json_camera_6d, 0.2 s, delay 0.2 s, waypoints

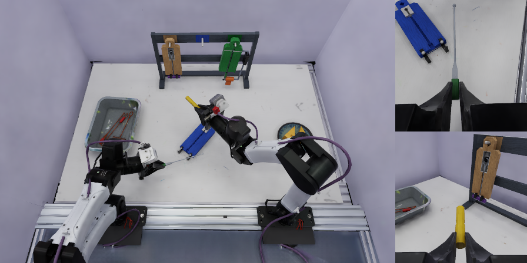R 3 -87 921, -66 -70 28, 75 -60 27, 13. L -132 120 915, 88 -9 46, 31 85 -42, 10. Camera 966, -1 -46 -89
{"right": {"position": [0.003, -0.087, 0.921], "rotation": [0.024, -0.384, -0.923, 0.754, -0.599, 0.269], "gripper": 0.013}, "left": {"position": [-0.132, 0.120, 0.915], "rotation": [0.358, -0.517, -0.778, 0.307, 0.852, -0.425], "gripper": 0.010}}

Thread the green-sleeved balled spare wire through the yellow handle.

{"right": {"position": [0.003, -0.087, 0.921], "rotation": [0.026, -0.387, -0.922, 0.755, -0.597, 0.272], "gripper": 0.000}, "left": {"position": [-0.164, 0.054, 0.868], "rotation": [0.240, -0.618, -0.749, 0.621, 0.691, -0.370], "gripper": 0.000}}
